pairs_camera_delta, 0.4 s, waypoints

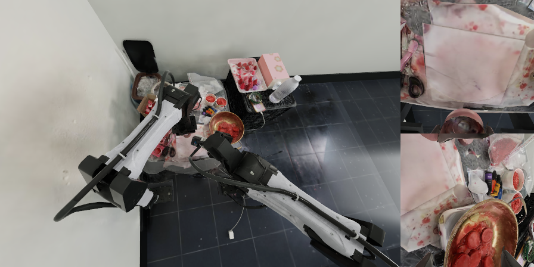R 63 22 509, -18 -38 91, 29 -90 -32, 60. L -66 -4 543, 2 38 92, 98 -19 5, 36. Camera 654, 5 -29 -96

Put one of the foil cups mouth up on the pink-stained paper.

R: position x=+28 y=-10 z=-14 rotation rx=-11.7 ry=-8.9 rz=+16.9 grip=+1 | L: position x=-4 y=-14 z=+14 rotation rx=+0.3 ry=-0.2 rz=+0.5 grip=-5
